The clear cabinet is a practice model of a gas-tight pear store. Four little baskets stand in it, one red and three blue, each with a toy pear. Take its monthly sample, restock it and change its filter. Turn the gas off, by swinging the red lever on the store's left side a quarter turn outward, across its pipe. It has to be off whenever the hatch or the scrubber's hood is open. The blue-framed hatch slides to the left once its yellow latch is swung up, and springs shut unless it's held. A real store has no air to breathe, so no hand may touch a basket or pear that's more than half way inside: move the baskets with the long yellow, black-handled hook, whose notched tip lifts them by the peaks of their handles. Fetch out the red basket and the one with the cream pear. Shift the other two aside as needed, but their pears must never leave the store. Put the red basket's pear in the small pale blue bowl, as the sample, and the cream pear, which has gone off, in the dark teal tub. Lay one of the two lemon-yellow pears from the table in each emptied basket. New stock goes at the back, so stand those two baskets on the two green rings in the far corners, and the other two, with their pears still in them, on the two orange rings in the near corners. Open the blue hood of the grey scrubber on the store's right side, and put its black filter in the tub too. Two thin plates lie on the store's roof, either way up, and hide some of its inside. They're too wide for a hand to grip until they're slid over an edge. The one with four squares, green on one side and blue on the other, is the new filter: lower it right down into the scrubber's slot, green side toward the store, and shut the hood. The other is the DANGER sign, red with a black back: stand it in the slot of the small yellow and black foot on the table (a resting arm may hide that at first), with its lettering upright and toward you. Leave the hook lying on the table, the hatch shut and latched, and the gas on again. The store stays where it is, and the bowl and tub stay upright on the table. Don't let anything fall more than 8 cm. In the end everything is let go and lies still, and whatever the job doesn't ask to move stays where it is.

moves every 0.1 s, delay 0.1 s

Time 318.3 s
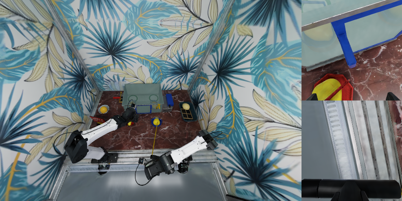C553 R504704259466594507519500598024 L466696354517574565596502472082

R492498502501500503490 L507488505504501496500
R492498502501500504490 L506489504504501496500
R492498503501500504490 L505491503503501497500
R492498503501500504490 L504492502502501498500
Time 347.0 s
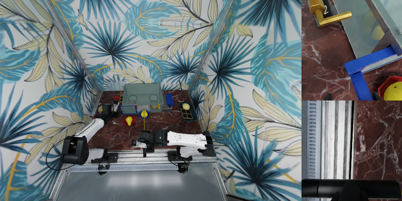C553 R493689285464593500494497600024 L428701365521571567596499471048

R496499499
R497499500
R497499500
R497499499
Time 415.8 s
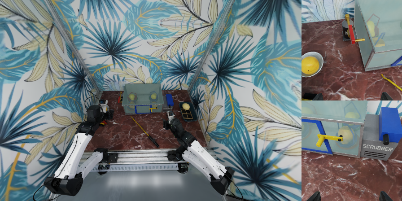C553 R538681339478549584597501524069 L421667348508558581600500491069

L501500502
L501499502
L501499502
L500499502
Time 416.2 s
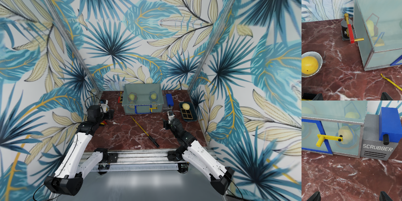C553 R538681339478549584597501524069 L421667349508558581600499490069

L500498501
L500498501
L500498501
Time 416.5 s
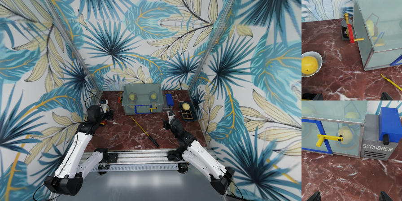C553 R538681339478549584597501524069 L421667349508558581600499490069

done
